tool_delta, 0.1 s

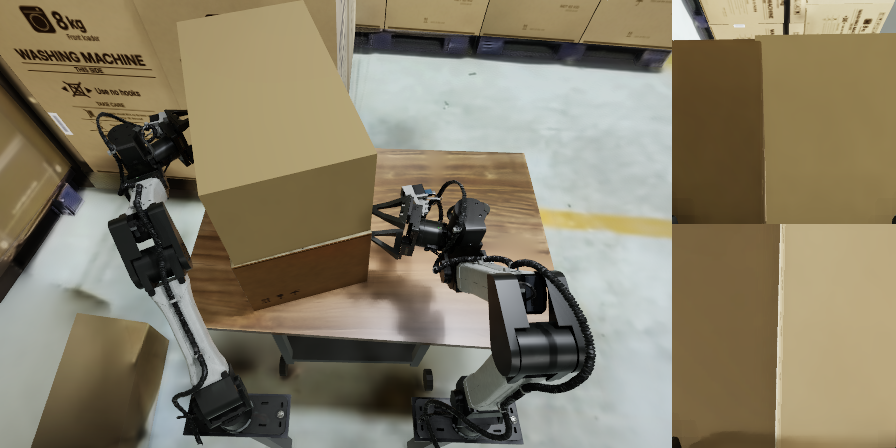R 62 674 448, -97 0 25, 1 100 1, 94. L -336 660 725, 72 -1 69, 0 -100 -1, 94. Camera 891, -2 83 55, 100 2 0

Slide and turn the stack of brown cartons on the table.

R467522511496488515501 L466498532500482498500
